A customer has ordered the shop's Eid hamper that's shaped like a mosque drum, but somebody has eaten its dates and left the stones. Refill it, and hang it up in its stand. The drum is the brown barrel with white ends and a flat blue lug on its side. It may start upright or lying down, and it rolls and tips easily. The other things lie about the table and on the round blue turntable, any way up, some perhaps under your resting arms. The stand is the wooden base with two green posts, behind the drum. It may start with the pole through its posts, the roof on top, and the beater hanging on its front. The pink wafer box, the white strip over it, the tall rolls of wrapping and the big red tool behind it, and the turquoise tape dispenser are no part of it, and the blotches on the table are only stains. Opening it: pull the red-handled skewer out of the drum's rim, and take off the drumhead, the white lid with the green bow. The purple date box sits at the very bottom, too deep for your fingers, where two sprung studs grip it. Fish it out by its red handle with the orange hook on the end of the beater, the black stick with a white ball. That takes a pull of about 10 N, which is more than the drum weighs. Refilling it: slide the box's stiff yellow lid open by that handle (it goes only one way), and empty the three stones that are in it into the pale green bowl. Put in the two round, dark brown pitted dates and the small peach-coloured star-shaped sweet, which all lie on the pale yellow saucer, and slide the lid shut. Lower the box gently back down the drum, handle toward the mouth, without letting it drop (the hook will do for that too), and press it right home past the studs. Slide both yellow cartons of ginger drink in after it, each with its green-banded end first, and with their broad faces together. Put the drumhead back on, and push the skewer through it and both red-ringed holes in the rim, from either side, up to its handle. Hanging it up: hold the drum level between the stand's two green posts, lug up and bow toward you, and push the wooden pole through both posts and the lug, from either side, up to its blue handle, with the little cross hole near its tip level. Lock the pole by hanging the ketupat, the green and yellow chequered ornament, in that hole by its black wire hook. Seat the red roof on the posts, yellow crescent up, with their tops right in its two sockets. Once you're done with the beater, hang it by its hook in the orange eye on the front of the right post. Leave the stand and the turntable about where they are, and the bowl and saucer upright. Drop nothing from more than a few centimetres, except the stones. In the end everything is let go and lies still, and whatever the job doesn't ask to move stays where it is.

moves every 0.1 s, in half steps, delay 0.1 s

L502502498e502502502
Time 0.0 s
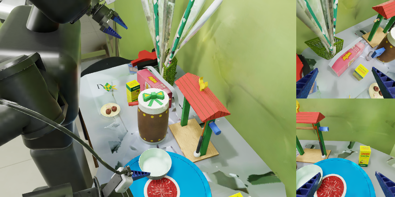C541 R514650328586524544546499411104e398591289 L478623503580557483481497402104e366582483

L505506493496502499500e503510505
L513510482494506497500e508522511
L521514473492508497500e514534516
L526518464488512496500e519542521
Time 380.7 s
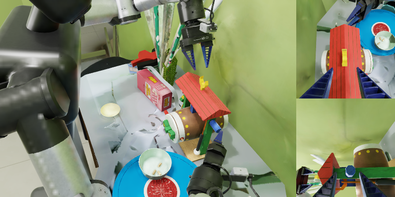C541 R568655379549500587500600500047e474636309 L553619424522578442406501466046e482585484

R497498483
R493494481
R492496476
R491494478
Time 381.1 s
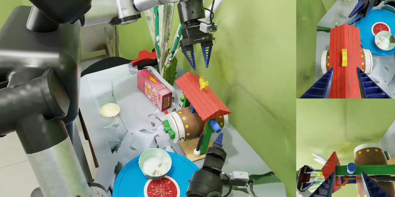C541 R567654375549500587500600500052e473635306 L553619424522578442406501466046e482585484

R493496483
R494496485
R496496487
R496496487
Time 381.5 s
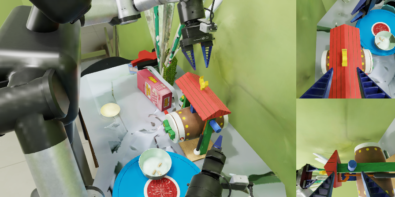C541 R565654372549500587500600500052e472635304 L553619424522578442406501466046e482585484

R496496487
R496496487
R496496489
R496498489
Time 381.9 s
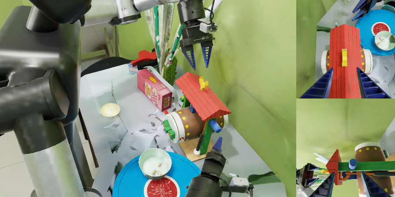C541 R564653370549500587500600500052e471634303 L553619424522578442406501466046e482585484

R496498489
R496498489
R496496489
R498496489
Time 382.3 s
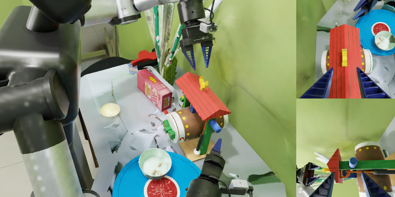C541 R563653368549500587500600500052e470634302 L553619424522578442406501466046e482585484

R498498489
R496498489
R496498489
R498496489
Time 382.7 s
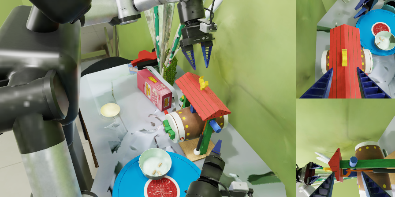C541 R563652366549500587500600500052e469634301 L553619424522578442406501466046e482585484

R499498494
hold
hold
hold
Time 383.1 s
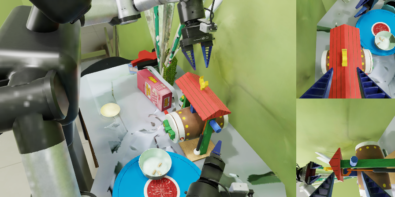C541 R563652365549500587500600500052e469633300 L553619424522578442406501466046e482585484

hold
hold
hold
hold
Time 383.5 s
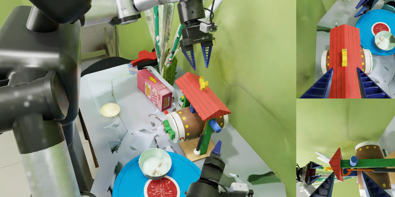C541 R563652365549500587500600500052e469633300 L553619424522578442406501466046e482585484

hold
hold
hold
hold
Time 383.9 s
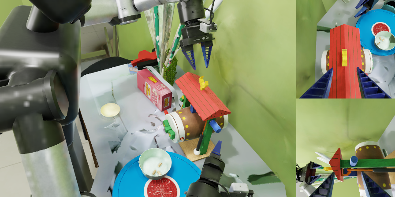C541 R563652365549500587500600500052e469633300 L553619424522578442406501466046e482585484

hold
hold
hold
hold
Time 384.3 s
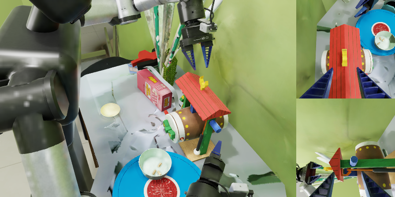C541 R563652365549500587500600500052e469633300 L553619424522578442406501466046e482585484

done
